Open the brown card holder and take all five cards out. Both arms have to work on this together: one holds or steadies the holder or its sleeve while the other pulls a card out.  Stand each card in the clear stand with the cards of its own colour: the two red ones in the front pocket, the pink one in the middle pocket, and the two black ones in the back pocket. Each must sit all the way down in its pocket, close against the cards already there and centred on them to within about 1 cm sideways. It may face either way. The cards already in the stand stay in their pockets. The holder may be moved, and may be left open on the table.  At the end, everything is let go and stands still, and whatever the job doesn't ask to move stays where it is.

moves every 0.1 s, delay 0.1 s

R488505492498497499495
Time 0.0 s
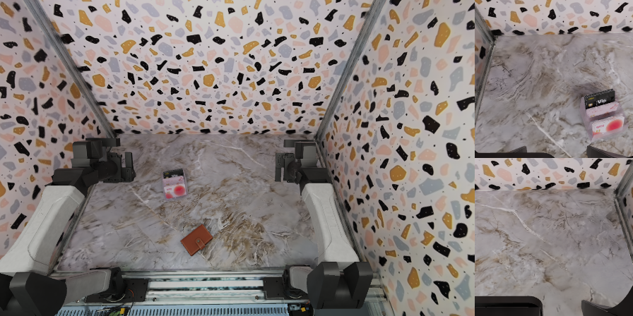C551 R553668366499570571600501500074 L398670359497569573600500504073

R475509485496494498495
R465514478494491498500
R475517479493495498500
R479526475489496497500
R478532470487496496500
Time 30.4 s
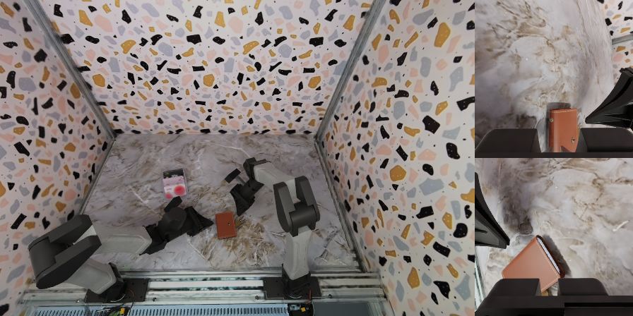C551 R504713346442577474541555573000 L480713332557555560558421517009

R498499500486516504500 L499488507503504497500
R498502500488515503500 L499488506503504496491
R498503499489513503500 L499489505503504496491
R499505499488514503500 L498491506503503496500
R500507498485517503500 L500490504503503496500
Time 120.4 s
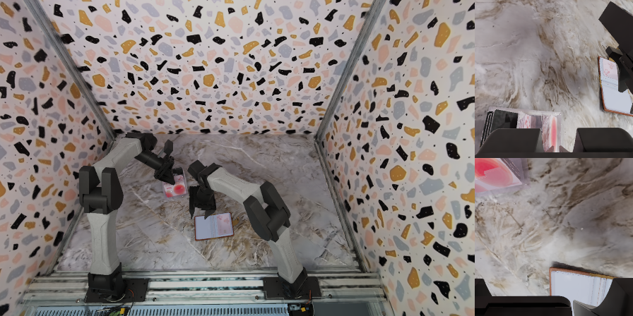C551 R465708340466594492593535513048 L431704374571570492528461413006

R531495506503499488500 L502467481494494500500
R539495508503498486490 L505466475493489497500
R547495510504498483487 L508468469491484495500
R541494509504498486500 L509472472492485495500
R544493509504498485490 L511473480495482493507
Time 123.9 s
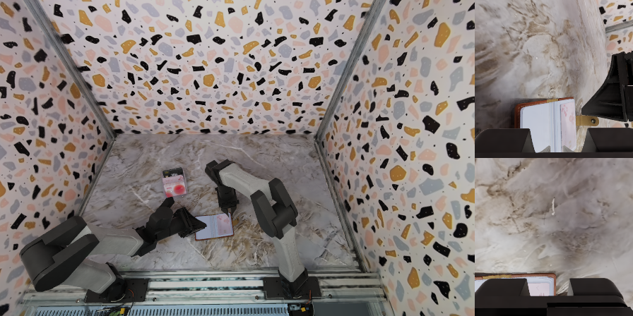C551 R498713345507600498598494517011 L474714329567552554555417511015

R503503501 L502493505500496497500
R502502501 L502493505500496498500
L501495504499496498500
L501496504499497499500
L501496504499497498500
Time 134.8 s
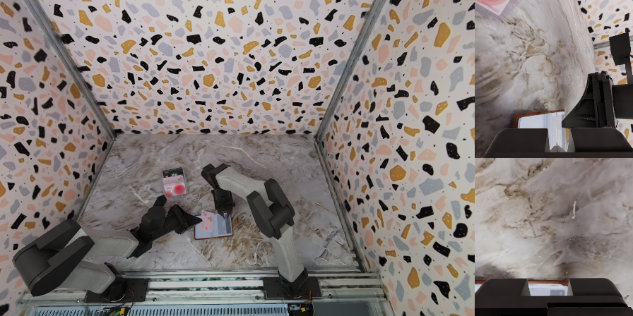C551 R493717345504600499598497519011 L470708334566543561548413510000

R506502498 L487504480493505507500
R505502498 L490506483492504507500
R505502498 L493506487493503506500
R504502498 L495502490494503505500
R504502498 L496499491496503504500
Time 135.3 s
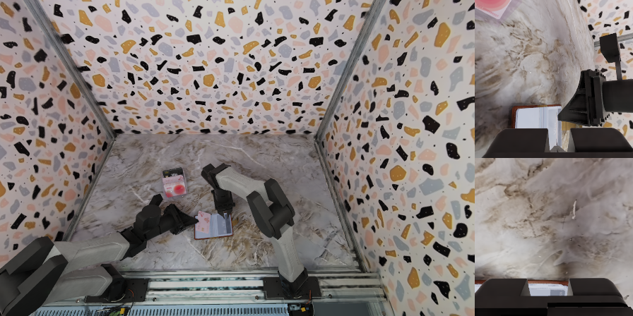C551 R493717345504600499598497519011 L467704331566547559550414512000

R503501498 L497498492497503503500
R503501498 L497498492497503503500
R503501498 L498498491497503503500
R504501499 L498499492497503503500
R504501499 L497501492497503503500
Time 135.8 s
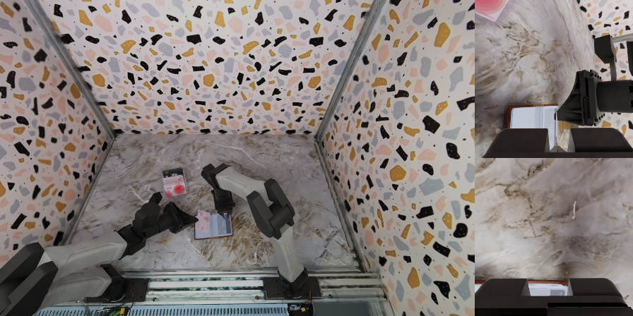C551 R493717345504600499598497519011 L467701331566547559550414513000

R504501499 L496504493497502503500
R503501499 L496505492497503503500
R504501499 L497504492498503502500
R504501499 L497503493498503502500
R504501499 L498502492498503502500
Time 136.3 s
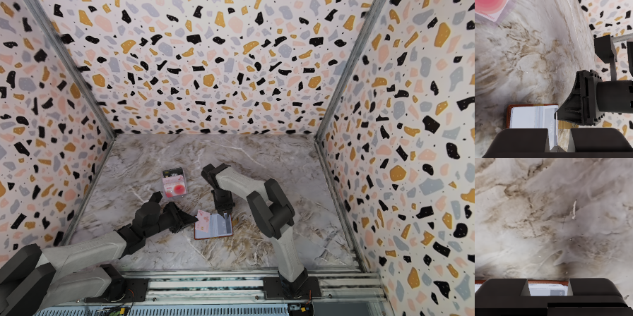C551 R493717345504600499598497519011 L467701331565548558551415513000

R504501499 L498502492498503502500
R504501499 L498502492498503502500
R504501499 L497502493499503502500
R503501499 L497501494499503502500
R503501499 L498502494499503501500
R503501499 L499503494499503501500
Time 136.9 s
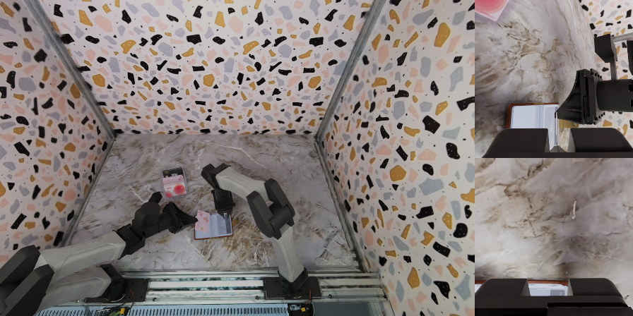C551 R493717345504600499598497519011 L467701330565549558551415513000

R503501499 L499503494499502501500
R503501499 L499503495
R503501499 L499503495
R503501499 L498503496
R503501499 L498503496
R503501499 L498503496
R503501499 L498503495
R503501499 L498503495
R503501499 L498503496
R503501499 L498503496
R503501499 L498504496
R503501499 L498504495
R503501499 L498504495
R502502499500501498505 L489497504502508505500
R501503500499502498505 L480490513505514509500
R500503500499503498506 L473483520508518511500
R498504500499504498500 L474481517510523513500
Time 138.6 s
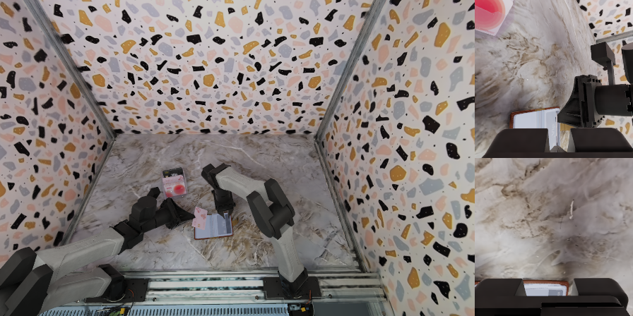C551 R494717345505600500598495519016 L463698335566549558555417508000

R497504500499505498506 L475489509508527515500
R495505501499505499500 L474498505505528516500
R494505501498504503500 L473500504504528516500
R493505501497503508500 L473499503504528515500
R493505501497503512500 L474497504505528515500
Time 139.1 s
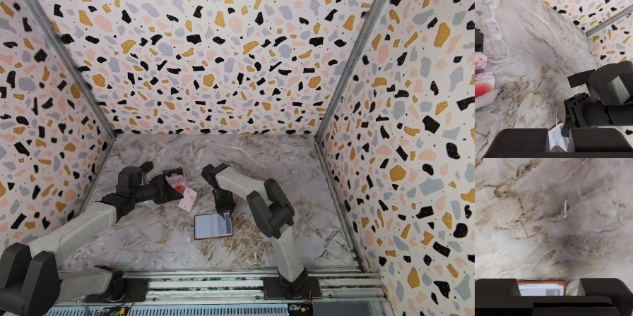C551 R494716345507600500598493516021 L451687348570551550566428481000

R493505500497502515500 L474496505505527514500
R493505500497501517500 L475497505505526514500
R492504500497500517500 L475498505505526513500
R492503500497499517500 L477501505504526513500
R493503500498498517500 L478502506504525513500
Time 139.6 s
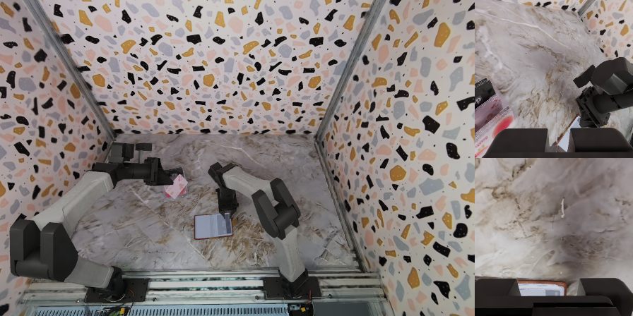C551 R494717345494600496599507513021 L439680359572558538569445452000

R493502500498498517500 L480505508504524512500
R493502500498498517500 L481505510504524512500
R493502500499498514500 L483508513505524512500
R493502500500497510500 L485510516505523512500
R493503500500497507500 L488515516505523512500
